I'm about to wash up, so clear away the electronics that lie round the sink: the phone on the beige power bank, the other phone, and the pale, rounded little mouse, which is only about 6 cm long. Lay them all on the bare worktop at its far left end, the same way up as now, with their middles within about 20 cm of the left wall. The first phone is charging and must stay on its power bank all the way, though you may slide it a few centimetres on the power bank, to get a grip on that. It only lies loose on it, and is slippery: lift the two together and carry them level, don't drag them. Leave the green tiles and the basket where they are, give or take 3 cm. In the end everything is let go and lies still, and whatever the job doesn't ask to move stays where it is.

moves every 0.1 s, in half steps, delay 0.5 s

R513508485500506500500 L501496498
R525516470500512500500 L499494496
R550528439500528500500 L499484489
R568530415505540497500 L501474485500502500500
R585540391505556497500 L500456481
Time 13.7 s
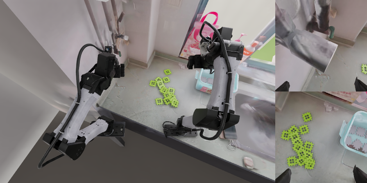C561 R578634362502587549600499498092 L465635364499556583600503498092

R592550381505564497500 L501438479508504496500
R594558375503574499500 L500430475509506497500
R590562374503578499500 L499430470508506496500
R586562373502582501500 L499428466508506496500
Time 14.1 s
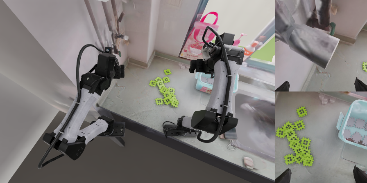C561 R583639355506589545599499488092 L464637363499559581600505498092

R583564370502584501500 L497428463510506495500
R579564368502582501500 L495432463510506495500
R578566368501582503500 L494434460508506496500
R574566366501576503500 L494436460508506496500
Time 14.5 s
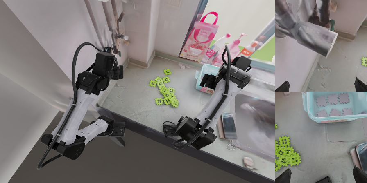C561 R599649334524589539586499448092 L464633359499562579600506496092

R572570366501574503500 L493440464510506495500
R567572362501568504500 L492448468510504495500
R564574359503564505500 L491454470508504496500
R562572356503558505500 L495460477508504496500
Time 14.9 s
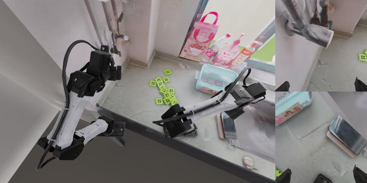C561 R614661311540589521548499412092 L462626353501562578600506493092

R560574358503554505500 L497464484508504496500
R550572369503546505500 L499472489508502496500
R543564377501540503500 L501474492508502496500
R534540404500530500500 L500476494508502496500
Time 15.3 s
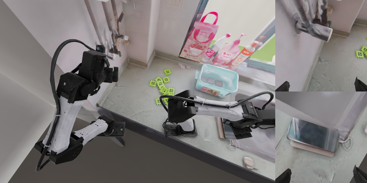C561 R628673288544590503508500400092 L461620346503562578599506491092

R531520426499524497500 L497476495508500496500
R529494451496514494500 L497476495508500496500
R526480466494510492500 L497476495508500496500
R519476475494506492500 L499480496507500498500
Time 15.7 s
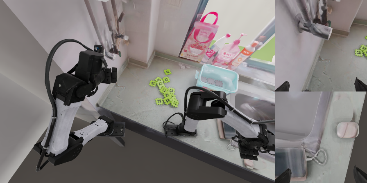C561 R638687265541591492480501402092 L460618344504562578599506490092

R518476477494506492500 L499488497
R520476479496506492500 L496494499
R520476479496506492500 L496498501
R514482484496504492500 L496498501
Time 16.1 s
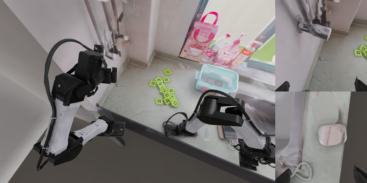C561 R640695257537592490470502405092 L460617344505561579599506490092

R506492489
R501496496
hold
hold
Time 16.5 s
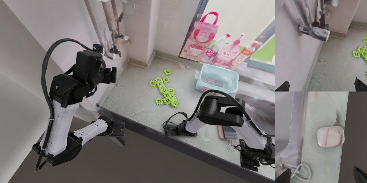C561 R642693256538592489469501405092 L461616344506560580599505489092

hold
R509508492500494500500
R516520484500490500500
R525540477500478500500
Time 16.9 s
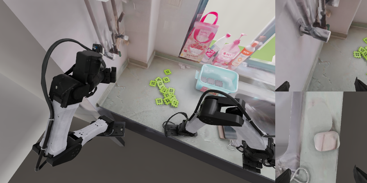C561 R643692254540591487468501405092 L460616344505559580599506489092

R529552476501468503500
R530554487501470503500
R530550497503476499500
R525544506503484499500
R522542509504488499500
R513530513504490499500
